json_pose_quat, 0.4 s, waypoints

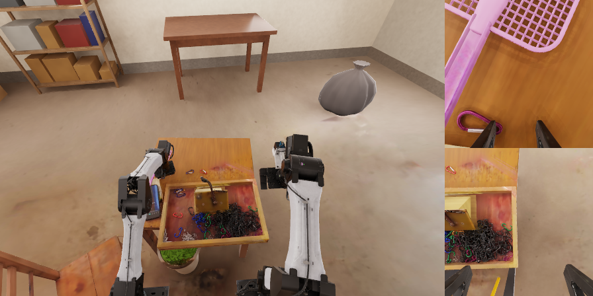R 273 -278 302, 48 0 -88, -2 -100 -1, 95. L 552 202 2, 27 12 -95, 34 -94 -2, 42. Camera -114 -64 876, 70 -4 -72, -7 -100 0
{"right": {"position": [0.273, -0.278, 0.302], "rotation": [0.001, -0.969, 0.011, -0.248], "gripper": 0.095}, "left": {"position": [0.552, 0.202, 0.002], "rotation": [0.038, -0.974, -0.167, -0.147], "gripper": 0.042}}

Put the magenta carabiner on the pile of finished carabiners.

{"left": {"position": [0.539, 0.146, -0.009], "rotation": [0.030, -0.984, -0.118, -0.130]}}
